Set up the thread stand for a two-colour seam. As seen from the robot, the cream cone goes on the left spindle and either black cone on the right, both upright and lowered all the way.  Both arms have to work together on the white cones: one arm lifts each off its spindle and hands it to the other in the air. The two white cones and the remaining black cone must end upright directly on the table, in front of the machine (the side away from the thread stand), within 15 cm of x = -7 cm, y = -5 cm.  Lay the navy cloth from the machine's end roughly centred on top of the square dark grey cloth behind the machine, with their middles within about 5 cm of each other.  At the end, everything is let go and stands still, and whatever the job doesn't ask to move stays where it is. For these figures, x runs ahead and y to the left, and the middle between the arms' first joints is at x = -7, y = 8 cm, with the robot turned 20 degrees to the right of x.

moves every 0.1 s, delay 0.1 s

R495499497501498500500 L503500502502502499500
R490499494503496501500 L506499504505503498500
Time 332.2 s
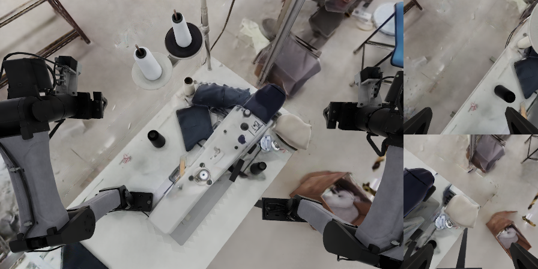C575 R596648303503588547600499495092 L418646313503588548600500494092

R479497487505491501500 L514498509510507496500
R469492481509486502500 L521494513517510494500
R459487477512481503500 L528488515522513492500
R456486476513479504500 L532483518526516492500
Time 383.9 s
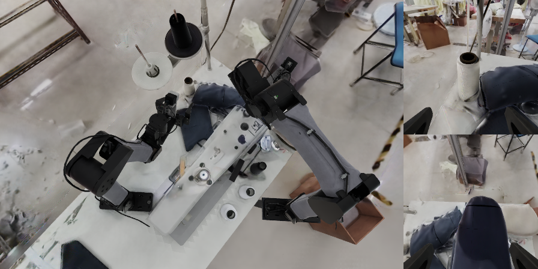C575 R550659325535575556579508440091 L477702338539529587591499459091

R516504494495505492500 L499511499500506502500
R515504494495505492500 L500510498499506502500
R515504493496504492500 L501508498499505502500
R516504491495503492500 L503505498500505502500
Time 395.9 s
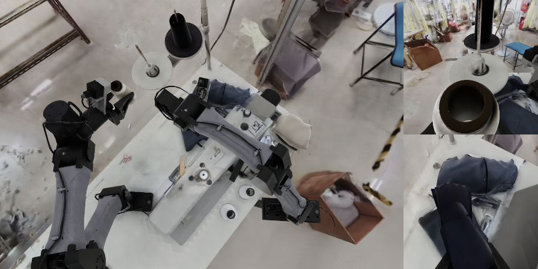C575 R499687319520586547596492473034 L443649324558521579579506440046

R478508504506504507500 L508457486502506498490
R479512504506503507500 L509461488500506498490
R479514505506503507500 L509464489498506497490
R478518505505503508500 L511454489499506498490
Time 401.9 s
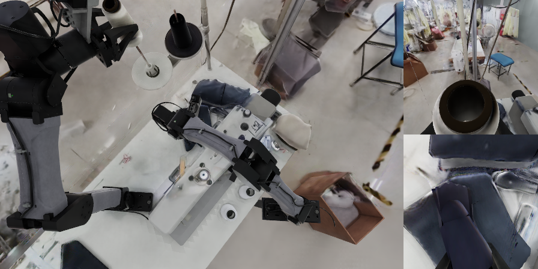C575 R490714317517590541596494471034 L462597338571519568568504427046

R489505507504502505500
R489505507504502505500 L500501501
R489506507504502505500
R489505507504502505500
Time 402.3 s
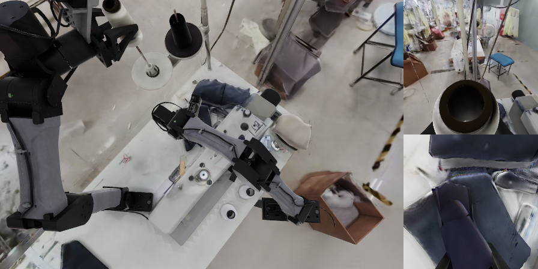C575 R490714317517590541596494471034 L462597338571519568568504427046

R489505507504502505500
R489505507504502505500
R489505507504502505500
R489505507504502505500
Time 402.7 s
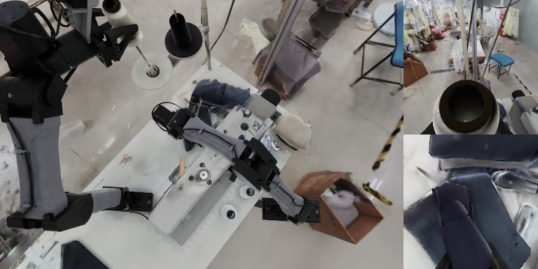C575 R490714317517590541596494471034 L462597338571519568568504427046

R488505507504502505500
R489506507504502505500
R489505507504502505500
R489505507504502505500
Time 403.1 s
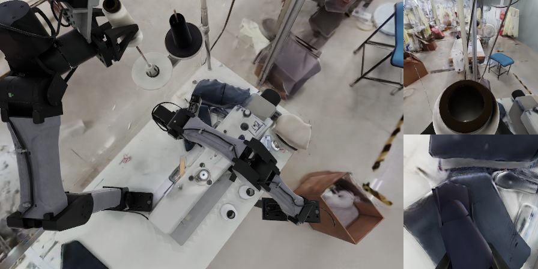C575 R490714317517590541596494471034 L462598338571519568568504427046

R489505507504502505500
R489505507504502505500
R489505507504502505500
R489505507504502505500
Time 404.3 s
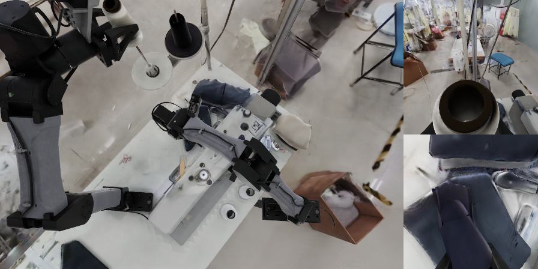C575 R490714317517590541596494471034 L462598338571519568568504427046

R489505507504502505500
R489505507504502505500
R489505507504502505500
R489505507504502505500
R489505507504502505500
R489505507504502505500
R489505507504502505500
R489505507504502505500
R489505507504502505500
R489505507504502505500
R489505507504502505500
R489505507504502505500
R489505507504502505500
R489505507504502505500
R489505507504502505500
R489505507504502505500
R489505507504502505500
R489505507504502505500
R489505507504502505500
R489505507504502505500
R492506506504502505529 L500509501501500499490
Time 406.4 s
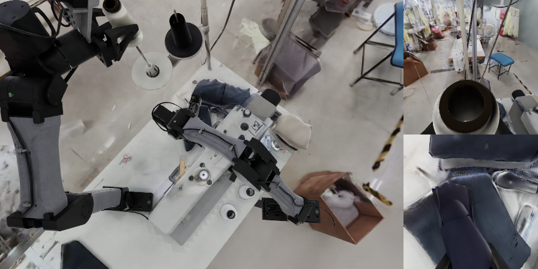C575 R490714317517590541596494471034 L462598338571519568568504427046

R494506505504502505529 L501518502
R499506504504502504534 L502531503
R501498505506502505519 L502530502504500499490
R502495504506502505510 L502519499508500498490
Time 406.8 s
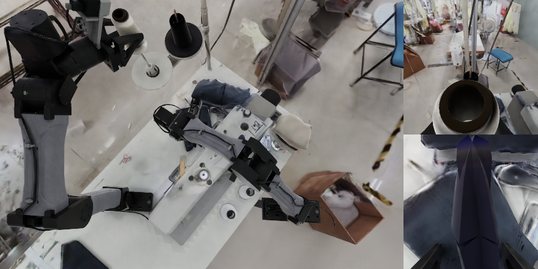C575 R490718316516590541596496472079 L462612340571525566569498427046

R506494503505502503513 L502514498510500498490
R507495503504502503512 L503514499511500498490
R507495503504502502506 L503511499510500498490
R505493504504502503500 L503515500510500498490
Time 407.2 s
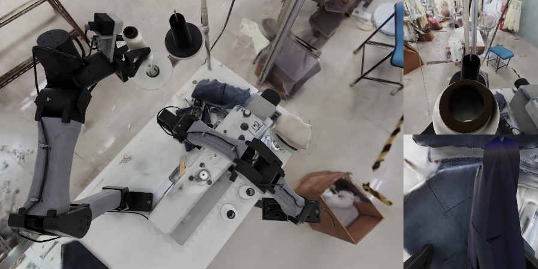C575 R493719315515590541596497471091 L463624341571525566568499427046

R504492505504502502500 L502518501510500498490
R504491505504502502500 L502512499509500498490
R502481506504502502500 L502512500509500498490
R501471506505502501500 L502513501510500497490
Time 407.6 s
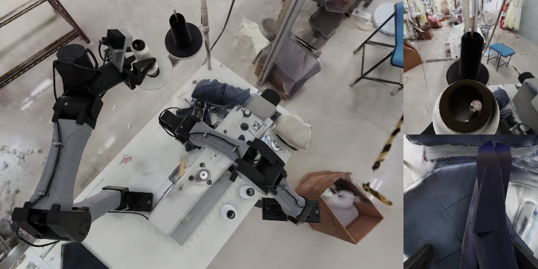C575 R493719315514590542596498471091 L463634342571525566568499427046

R501457507506501501500 L502512500509500498490
R500442509508501501500 L502506499508500498490
R498430511510501502500 L502502498506500498490
R497420514512500503500 L502502498504500498490
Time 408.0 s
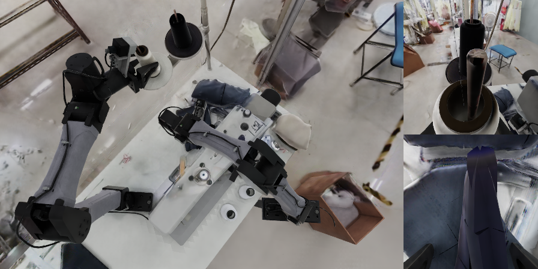C575 R495716314517590540596495471091 L463640343571522567568502427046

R499430514512501503500 L502502498503500498490
R503428514514500502500 L502502499
R505424514515500502500 L502502499
R504430514515500503500 L502502499
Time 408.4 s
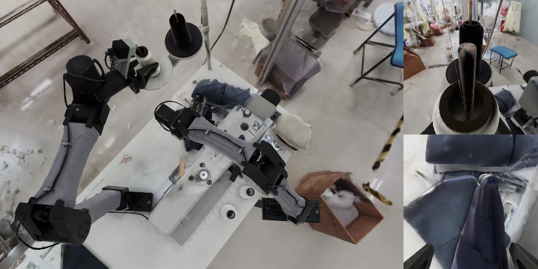C575 R494706315518590541596494472091 L463640342571520567568504427046

R502434514514500504500 L502502499
R507431514515499503500 L502502499501500498533
R510424516516498503500 L502502499501500498533
R509429515516499504500 L502502499501500498523
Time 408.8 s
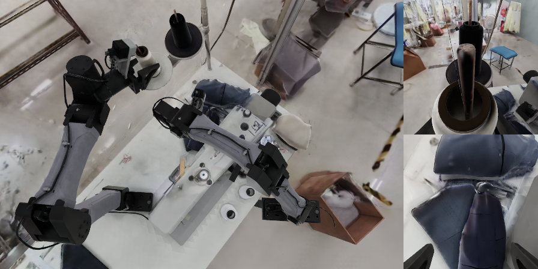C575 R495699316518588543596493474091 L463640342571519567568504427066

R510422516517498504500 L500502499
R509430516516499504500
R516427518517498504500
R524424519518498503500
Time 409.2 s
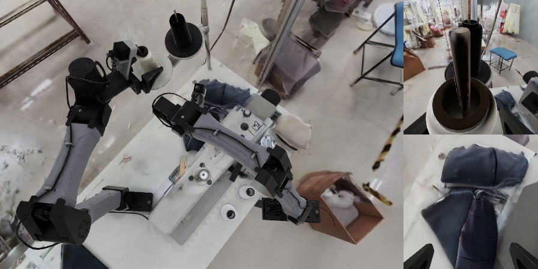C575 R496689317516587547597494477091 L464641343572518568568504427078

R522431517518499504500
R525430517518498503500
R523443513515498500500
R528441513516497501500 L497499496
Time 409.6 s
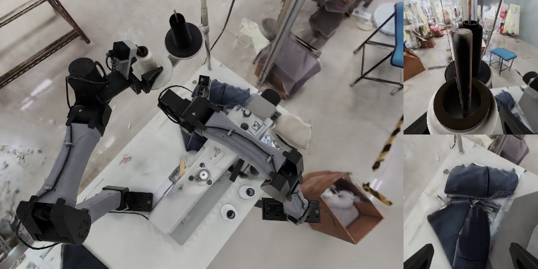C575 R500678319513584553598497481091 L464641343572518568568503427078

R534438511517497501500 L494499493
R539432511519496503500 L491498491
R526435513519497506500 L493498493
R516443514519499506500 L494500495
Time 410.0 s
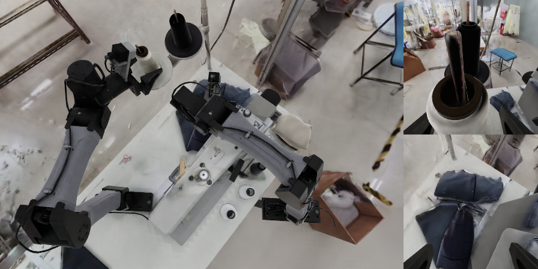C575 R512670319513582556599493487091 L462639341571517569569504428078

R519448511518498506500 L490503489498501501509
R529450506517497504500 L484503482498502501509
R540442504518496505500 L478501475498502501500
R530438507519497508500 L485502478498504501500
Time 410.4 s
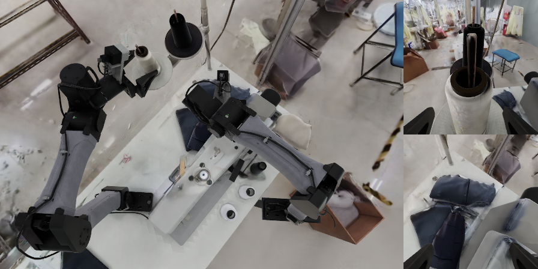C575 R517668318512580559599491492091 L458639339569516570571504430086

R529441504519496509500 L484501474497505501505
R526450501517496508500 L483502473496505501505
R528456499515496507500 L480502472495505501500
R519456502515497508500 L489503476496506501500
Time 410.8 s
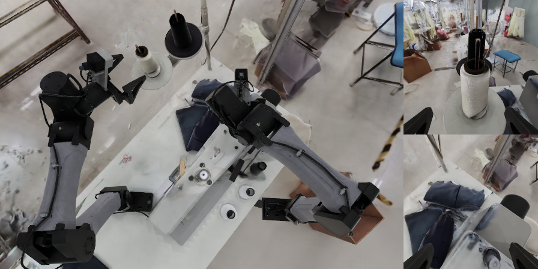C575 R530660316508577564600492497091 L449635332568514572572506431090

R512458504515498509500 L495502480495506501500
R507462504514499509500 L497500483496506501500
R507464504513500508500 L495496484496505501500
R507464505513500509500 L495490485498505501500
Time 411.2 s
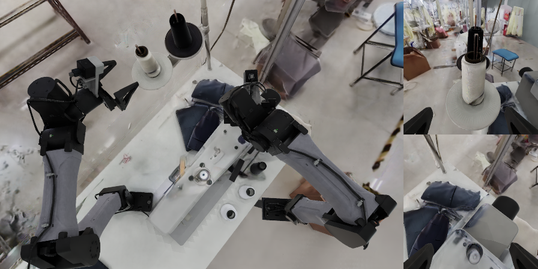C575 R533658315506576565600492500091 L447635329569517571571503430090

R507463505513501509500 L497487486499505501500
R506463505513501509500 L499489487500505501500
R503463506514501509500 L500491488500504501500
R502465506513502509500 L500491489499504500500
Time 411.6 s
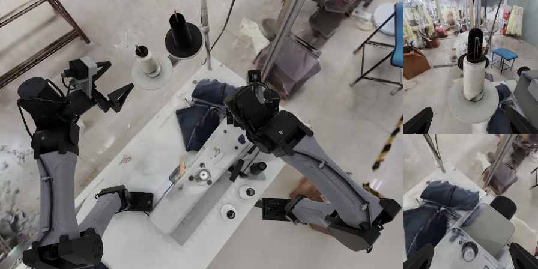C575 R534657314505576565600492501091 L445633326569517570571503429090

R502465506513502509500 L499488489499504500500
R502465506513502509500 L499488490500504501500
R502465507513502509500 L500491491500504501500
R502468506512502508500 L502495492499504500500
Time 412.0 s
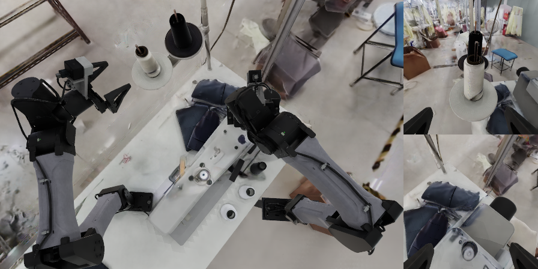C575 R535656314504574567600494502091 L443631325569517570571504429090

R501477506509502506500 L503496492499504500500
R499487506506502503500 L503496493499504500500
R500493505504502501500 L502496493500503500500
R501495504 L502496494
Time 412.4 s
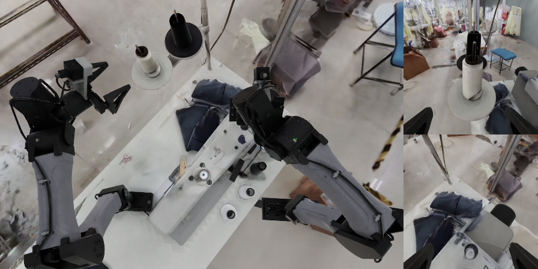C575 R535650315499569572600500501091 L444631325570517569570503428090

R501497502 L501498496
R501498501 L501499498
hold
hold
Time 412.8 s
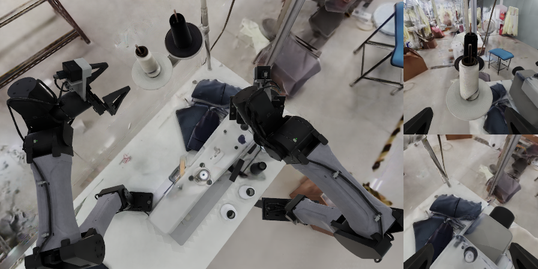C575 R535649316500567574600500499091 L444630323572517568568503427090

hold
hold
hold
hold
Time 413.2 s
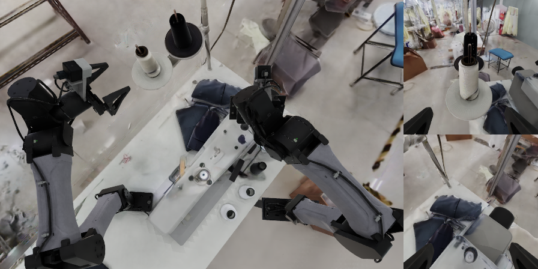C575 R535648316500567574600500499091 L444630323572517568568503427090

hold
hold
hold
hold
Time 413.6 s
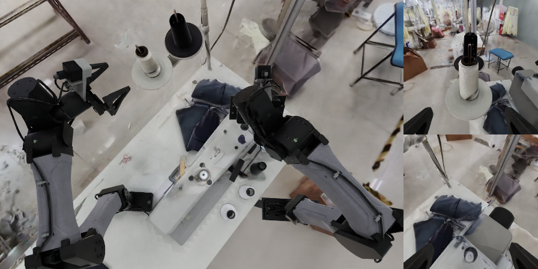C575 R535648316500567574600500499091 L444630323572517568568503427090

hold
hold
hold
hold
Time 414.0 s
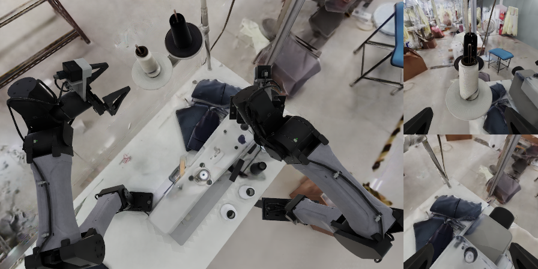C575 R535648316500567574600500499091 L444630323572517568568503427090

hold
hold
hold
hold
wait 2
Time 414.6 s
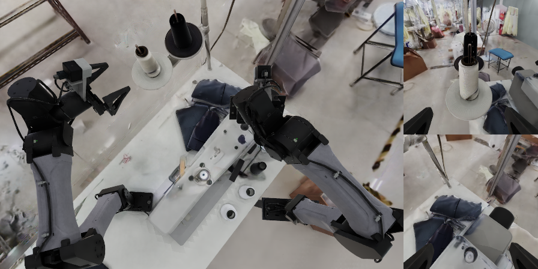C575 R535648316500567574600500499091 L444630323572517568568503427090

hold
hold
hold
hold
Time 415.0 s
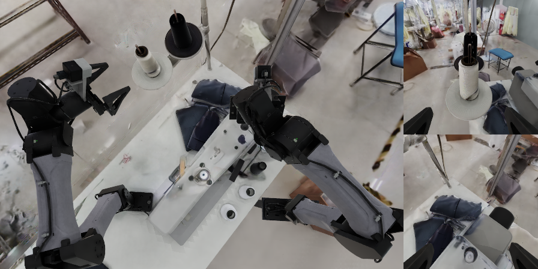C575 R535648316500567574600500499091 L444630323572517568568503427090

hold
hold
hold
hold
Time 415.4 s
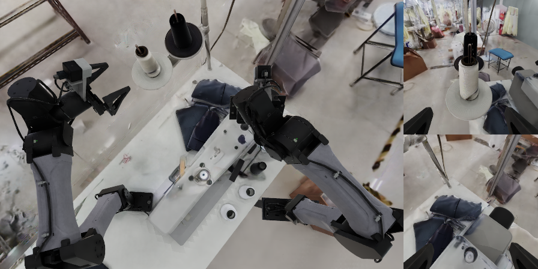C575 R535648316500567574600500499091 L444630323572517568568503427090

hold
hold
hold
hold
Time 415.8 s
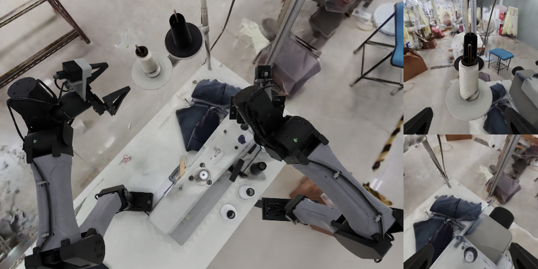C575 R535648316500567574600500499091 L444630323572517568568504427091

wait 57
L504507495498500501500
L507515490496500503500
L513526484493499504500
L518534479491498506500
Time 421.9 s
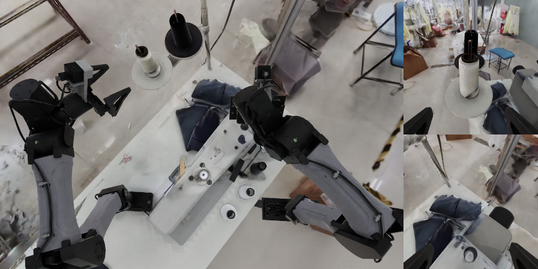C575 R535649316501567574600500499091 L445632322571519568569503428091

L520540477490498507500
L512530485492497506500
L511532488491497507500
L514536489491497507500
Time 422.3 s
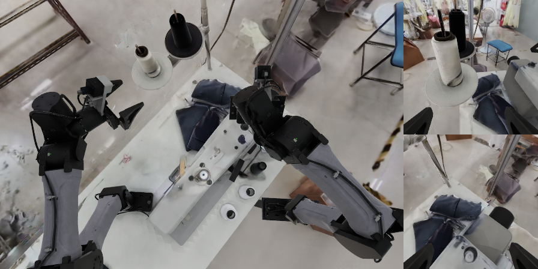C575 R535649316500567574600500499091 L451641316570526567569501428091

L519543486489497508500
L514534488491497507500
L513532493491495507500
L515534497490495507500
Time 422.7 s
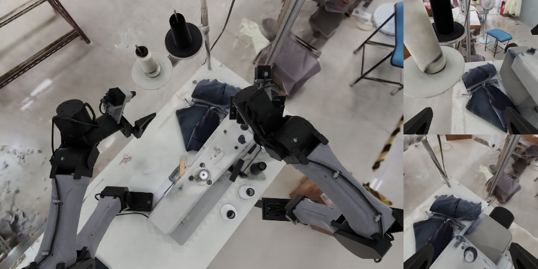C575 R535649316500567574600500499091 L458651312568536564569500427091

L521540496489495508500
L514530499491495506500
L514529506492494507500
L517530511492494507500
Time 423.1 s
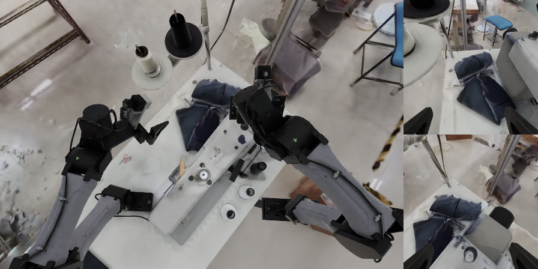C575 R535649316500567574600500499091 L465662310565547560569498427091

L524535511492495508500
L518526511494495506500
L517521514497494505500
L520521516498495505500
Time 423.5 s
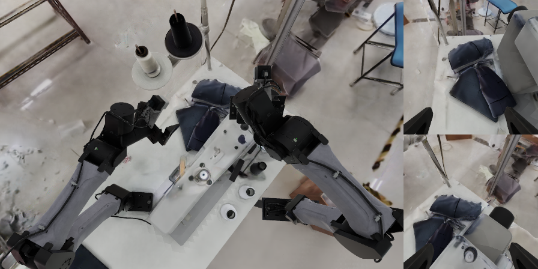C575 R535649316500567574600500499091 L472674311558560555570497429091

L527526515496496505500
L521520514497496504500
L521518514498495504500
L524516516499495503500
